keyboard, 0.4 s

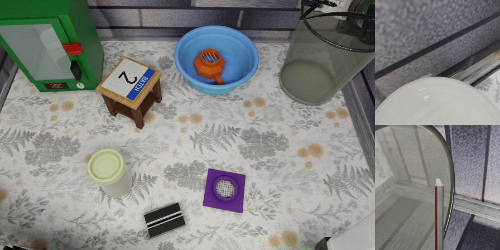R 371 377 521, 26 50 83, 16 -87 47, 4. L -509 576 107, -72 51 47, 55 1 83, 54. Camera 709, 1 87 49, 100 -2 0

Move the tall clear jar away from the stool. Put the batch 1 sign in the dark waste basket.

R> f1 w1 x4 L> a1 x25
